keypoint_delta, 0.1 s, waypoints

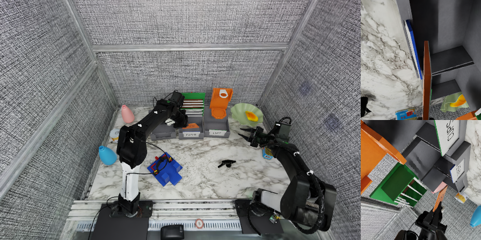R 320 653 481, -65 37 67, -33 65 -68, 24. L 27 682 563, 47 85 22, 11 -30 95, 4. Camera 856, -1 75 66, 100 2 0

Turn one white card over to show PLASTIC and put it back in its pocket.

R501501501500497502497502495 L457500496488513478491505485
